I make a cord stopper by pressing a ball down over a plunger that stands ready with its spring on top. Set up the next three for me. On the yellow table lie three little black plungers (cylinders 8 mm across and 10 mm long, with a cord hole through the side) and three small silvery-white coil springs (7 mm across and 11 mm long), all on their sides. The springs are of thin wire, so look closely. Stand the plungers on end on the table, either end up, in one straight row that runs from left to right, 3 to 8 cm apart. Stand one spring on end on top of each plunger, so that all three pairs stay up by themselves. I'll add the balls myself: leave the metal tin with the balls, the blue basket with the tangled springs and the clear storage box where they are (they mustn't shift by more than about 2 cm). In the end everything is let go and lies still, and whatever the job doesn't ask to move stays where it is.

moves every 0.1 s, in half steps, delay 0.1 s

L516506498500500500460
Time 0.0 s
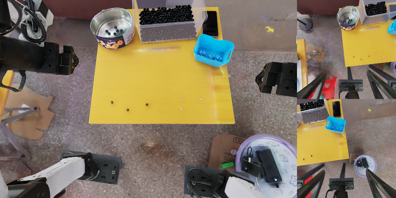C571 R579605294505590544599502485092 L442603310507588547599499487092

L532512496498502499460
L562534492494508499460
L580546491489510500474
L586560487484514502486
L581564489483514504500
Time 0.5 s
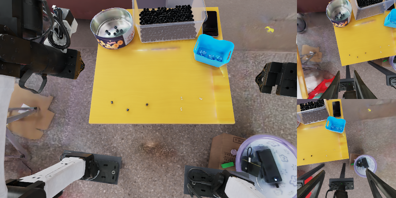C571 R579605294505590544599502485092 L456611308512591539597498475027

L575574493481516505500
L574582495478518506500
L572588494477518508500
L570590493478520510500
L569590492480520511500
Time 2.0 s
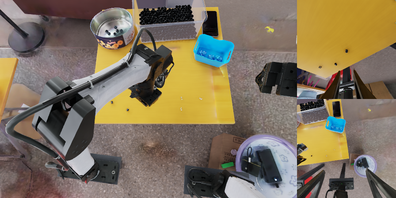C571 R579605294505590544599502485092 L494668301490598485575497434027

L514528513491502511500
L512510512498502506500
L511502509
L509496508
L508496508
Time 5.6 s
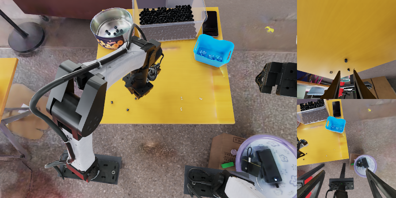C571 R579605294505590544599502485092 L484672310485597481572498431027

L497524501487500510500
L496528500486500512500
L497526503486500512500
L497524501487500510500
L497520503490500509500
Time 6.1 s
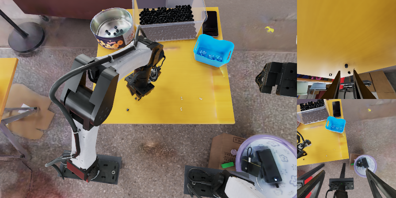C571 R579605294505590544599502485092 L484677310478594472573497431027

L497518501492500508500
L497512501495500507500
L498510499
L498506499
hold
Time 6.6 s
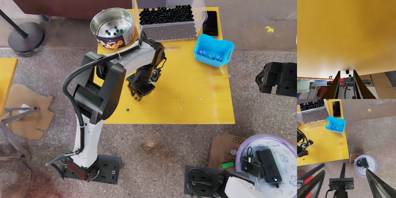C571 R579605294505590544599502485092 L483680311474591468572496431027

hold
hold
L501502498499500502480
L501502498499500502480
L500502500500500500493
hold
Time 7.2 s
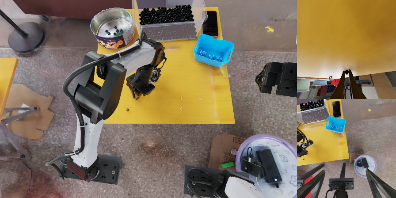C571 R579605294505590544599502485092 L483680311474591468572497431007

L504484500
L507466499
L526452500518498484500
L547444502537496468500
L556438496552492455500
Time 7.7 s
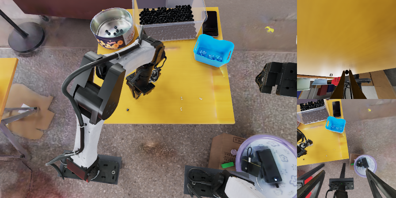C571 R579605294505590544599502485092 L484678311476592471573498431007

L563436485554490449500
L562456476551486448500
L559474469545484450500
L556484465544484452500
L558484466544484453500
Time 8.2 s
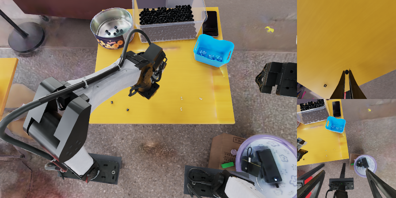C571 R579605294505590544599502485092 L497671314512597519578502437007

L555488469546484454500
L549492473548482458500
L539500475551480461500
L532504481552478464500
L524508484552476465500
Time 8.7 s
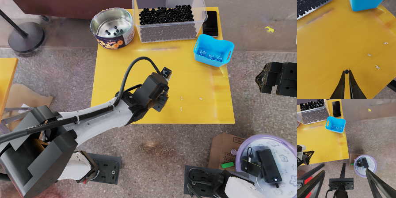C571 R579605294505590544599502485092 L512671312541572556582498443007

L518514488553476466500
L507534490540478478500
L498546490526482489500
L496540500510488498500
L499536506498494504500
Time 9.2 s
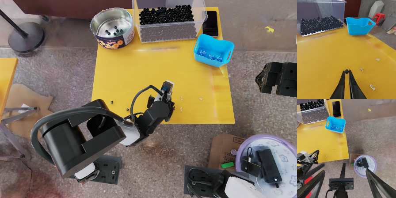C571 R579605294505590544599502485092 L519675313546543578587496451007

L506520511496498500500
L519502517499500493500
L507506514500498500500
L493512510499496506500
L491510505499498506500
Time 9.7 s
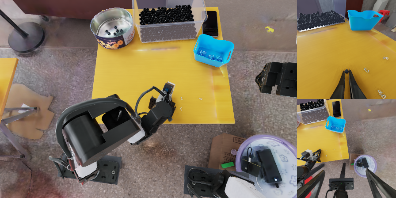C571 R579605294505590544599502485092 L519680314544546577588497452007

L491506505
L493500506
L494500504
L494500504
L494500504
L494500504
L494500504
L495500502
hold
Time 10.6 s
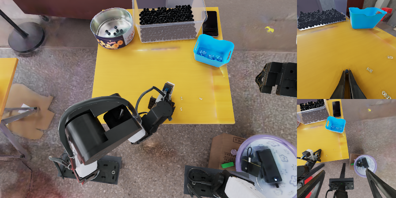C571 R579605294505590544599502485092 L519681315542547578588498453007

hold
hold
L498500499499500502520
L498500499499500502520
L499500497500500500510
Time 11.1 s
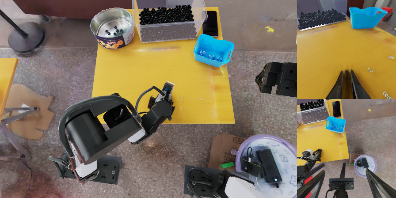C571 R579605294505590544599502485092 L518681315542547578588499453026

hold
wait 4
L492484492
L486470487
L458446476491500507500
L442426469483502508500
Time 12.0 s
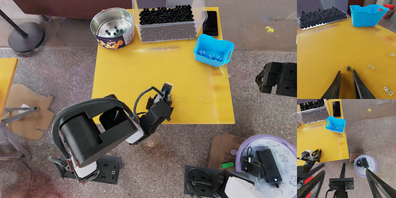C571 R579605294505590544599502485092 L515681313540551576588502453026

L437414473471502507500
L445424477458506506500
L453438478451508507500
L471432486451510503500
L474438485451512503500
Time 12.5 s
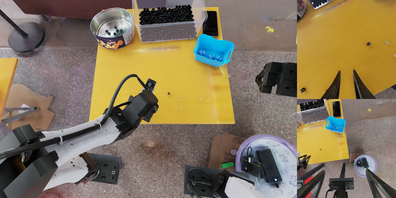C571 R579605294505590544599502485092 L491672304519583552589508455026

L469446485450512505500
L469456485449514509500
L470462489448514510500
L471480492444514515500
L471492492440514518500
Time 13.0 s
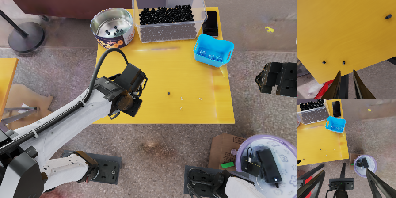C571 R579605294505590544599502485092 L477666297501599510588504452026

L488516503450512516500
L502536512459510511500
L512534512472506505500
L516522509481502503500
L519504512493500497500
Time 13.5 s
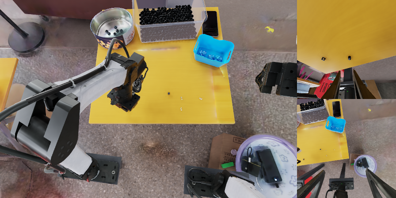C571 R579605294505590544599502485092 L472673296486597480585502447026

L519496512499500493500
L518494510499500491500
L518494508499500491500
L518494508499500491500
L518494510501498494500
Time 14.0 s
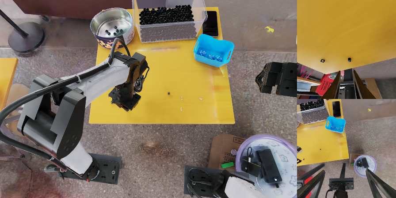C571 R579605294505590544599502485092 L473673297486597479585501447026

L513496505
L508498501
L504498500
hold
hold
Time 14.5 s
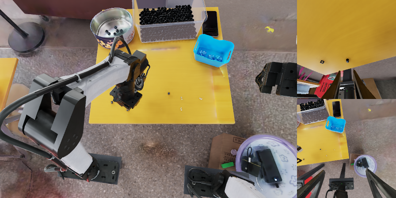C571 R579605294505590544599502485092 L475672298488597479585499447026

hold
hold
L500508500495500502500
L500514500490500504500
L500524500484500506500
L502526501484500506500
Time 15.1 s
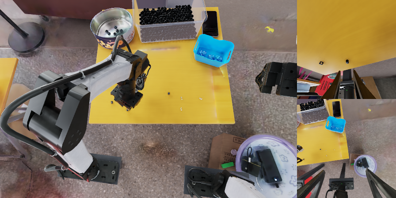C571 R579605294505590544599502485092 L475674298486595474585498448026

L502526501484498506500
L500522500487498505500
L500518500490498504500
L498516499490498504500
L497512501492498503500
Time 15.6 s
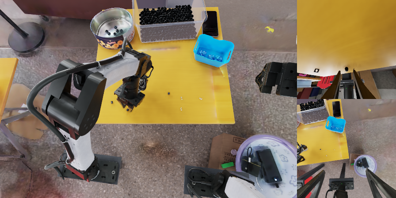C571 R579605294505590544599502485092 L475678298482592465585497448026

L497510501495498502500
L497506501
L496502500
L496502500
L496500500
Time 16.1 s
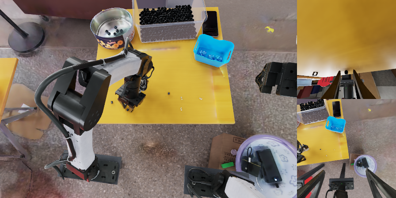C571 R579605294505590544599502485092 L476680298481591463586497448026

hold
hold
hold
hold
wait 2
L501502498500500500481
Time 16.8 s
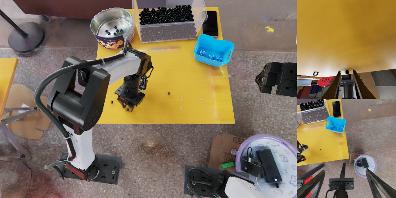C571 R579605294505590544599502485092 L475680298481591462586497449026

L501502498500500500481
L501502498500500500492
hold
L502484501
L506466502
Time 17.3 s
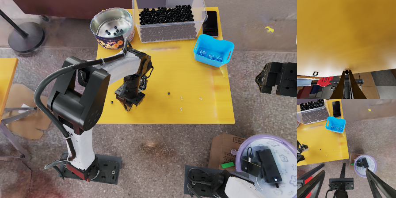C571 R579605294505590544599502485092 L475679298481590462586496449007

L523452512522500490500
L541444526544500478500
L551442528562498466500
L552448516568498464500
L548466505562496466500
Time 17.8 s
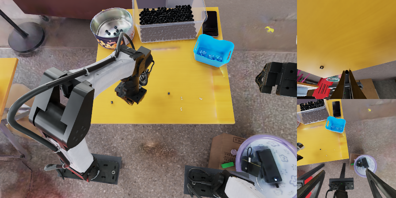C571 R579605294505590544599502485092 L481672304497599490586498449007

L544478499557494468500
L542486503557494468500
L540490504558494470500
L537494505560492471500
L532498507559492473500
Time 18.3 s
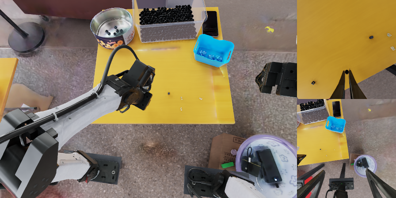C571 R579605294505590544599502485092 L493670307523593529586495449007

L527502509559490473500
L522504509561488474500
L518508510561486474500
L511516509560486476500
L499534506543486486500
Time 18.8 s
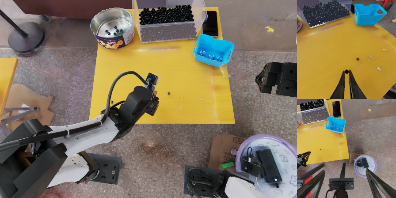C571 R579605294505590544599502485092 L505668312546557569585494448007

L491546501528486495500
L492540508514488504500
L495538511501492509500
L502516516500494504500
L515496526
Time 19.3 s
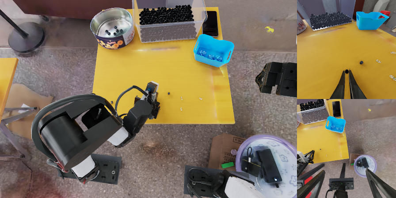C571 R579605294505590544599502485092 L506678314544545577588496452007

L508502517504498502500
L501512509501498507500
L494514504499498506500
L496506505502498505500
L497498507
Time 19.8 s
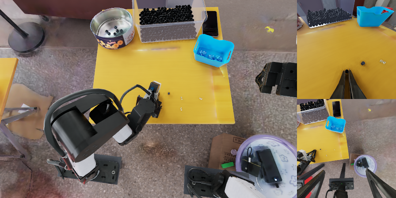C571 R579605294505590544599502485092 L507681315543548577588497452007

L498498506
L498498506
L496498505
L496498505
L496498505
L496498505
L496498505
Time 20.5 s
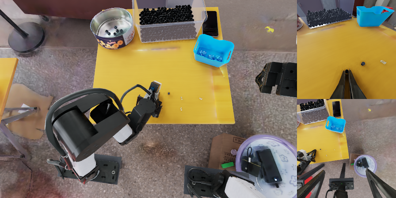C571 R579605294505590544599502485092 L507681316543547577588498452007

L497498503
L497498503
hold
hold
hold
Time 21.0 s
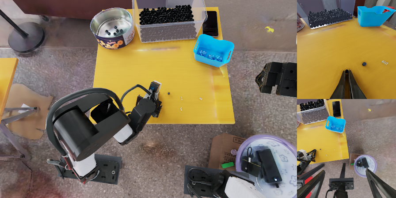C571 R579605294505590544599502485092 L506681316542547578588499453007

hold
hold
L500498500498500499520
L500498500498502499520
L502498501500502500511
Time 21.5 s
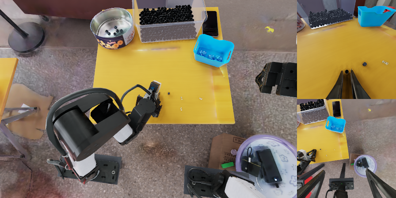C571 R579605294505590544599502485092 L506681316541547578588500453026

hold
L503498497
L503498497
L503498497
hold
L494482493
L488468488
L460448481492496503500
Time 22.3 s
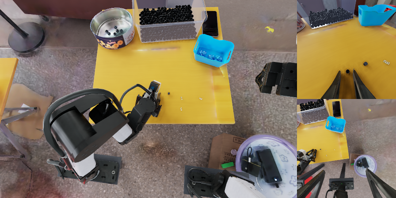C571 R579605294505590544599502485092 L505679316541548578588501453026

L433438474484490506500
L422436478473480508500
L428444485465472507500
L439450496460464502500
L449444509460460496500
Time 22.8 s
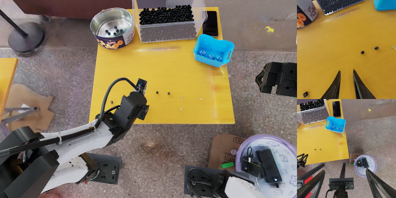C571 R579605294505590544599502485092 L486672308519574564593507464026

L448450510459460494500
L445460507457460495500
L448468504456460492500
L450476505454460491500
L451490503447460491500
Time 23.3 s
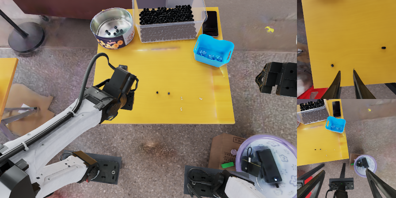C571 R579605294505590544599502485092 L470665306500594535599504491026

L454496502446460490500
L459504504443460485500
L463510506444460483500
L479532508451470483500
L495548511458480482500
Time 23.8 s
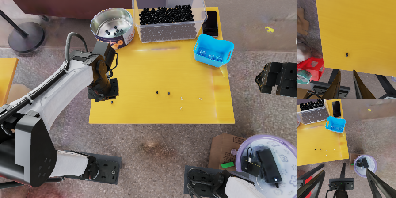C571 R579605294505590544599502485092 L458666305499600493598502518026

L508546508468490484500
L508534506477496488500
L510516507489500491500
L509508508496500494500
L506504507
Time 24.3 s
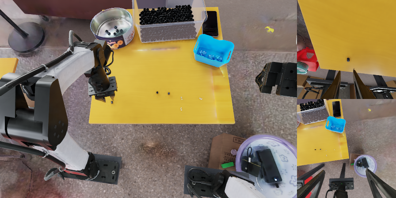C571 R579605294505590544599502485092 L458672305505597478598500522026

L505504504
L505506504
L505506504
L503504503
L501502503
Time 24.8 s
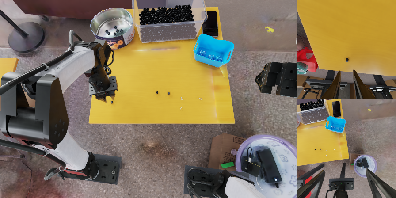C571 R579605294505590544599502485092 L459672306507597477598499522026

hold
hold
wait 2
L500508500494500499500
L499516502490500498500
L500524500484498497500
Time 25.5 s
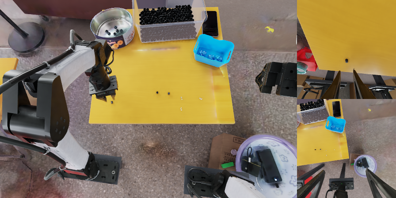C571 R579605294505590544599502485092 L459673306507596475597499522026

L501526498482498497500
L500524500483498495500
L501524498485500494500
L501518498487500495500
L503516499489500495500
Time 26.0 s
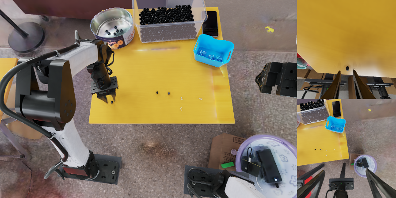C571 R579605294505590544599502485092 L458678306510592463597500524026

L503512499493500497500
L503508499494500498500
L502504496
hold
hold
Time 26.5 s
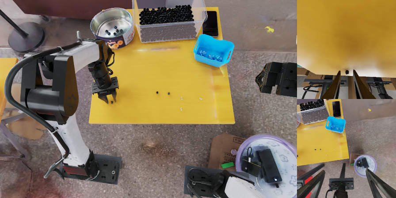C571 R579605294505590544599502485092 L459680307511591460597499525026

hold
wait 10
L501500498498500499481
L501500498498500499481
L496500498499502502492
L494500499
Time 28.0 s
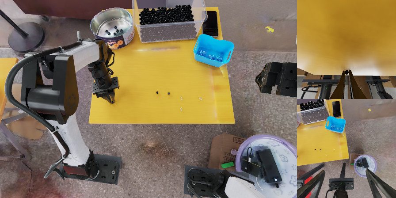C571 R579605294505590544599502485092 L460680306513590459597497525008

L497482501
L503464503503502503500
L522448514530504506500
L541438526556508511500
L553434525575516512500
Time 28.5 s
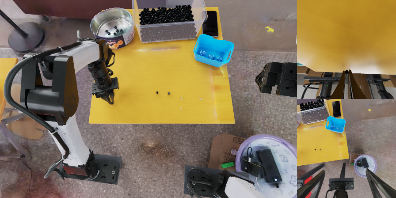C571 R579605294505590544599502485092 L461676306510593466597498522008

L554444516579520514500
L546464509577524513500
L542474503573526513500
L540478504572526509500
L541478506573528507500
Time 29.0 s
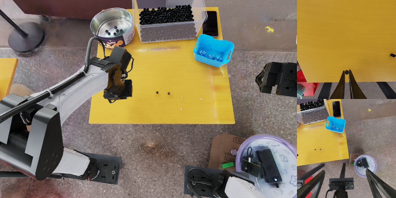C571 R579605294505590544599502485092 L475672310506598519600494499008

L538482508575528503500
L539484506574530499500
L535488504573532496500
L533492503571532496500
L532496501570534493500
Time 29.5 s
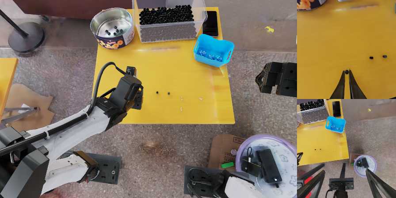C571 R579605294505590544599502485092 L485672313520577561597493477008

L531502498569536492500
L522520494551532498500
L517536490533528503500
L519536497513520505500
L521534502499516508500
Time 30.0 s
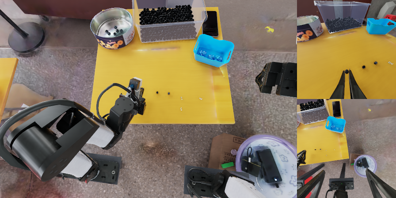C571 R579605294505590544599502485092 L491674317539542582591498458008

L522508514500510500500
L527484529508506492500
L521490522504504495500
L512500512501504498500
L508502506
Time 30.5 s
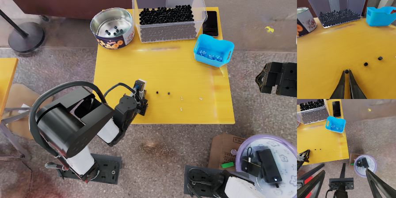C571 R579605294505590544599502485092 L493680318540547579589500455008

L507502503498504499500
L507496503
L507496503
L506496501
L506496501
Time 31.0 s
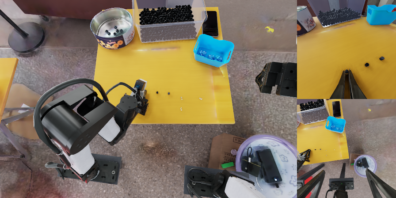C571 R579605294505590544599502485092 L493681318540547578589500454008

L506496501
L506496501
L505494498
L505494498
L505494498
R484508506500498500460 L505494498501502498519
R469514513498498499460 L505496498501502498519
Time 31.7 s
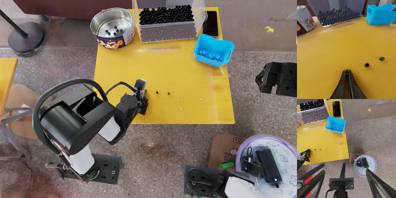C571 R579605294505590544599502485070 L494681318541548577588500453015

R439540522491492501460 L501496498501500498511
R421558527485488500473 L497496501
R417576528478484501485 L490482498
R423586528474482500500 L484466496
R429596529470482498500 L457436495499494502500
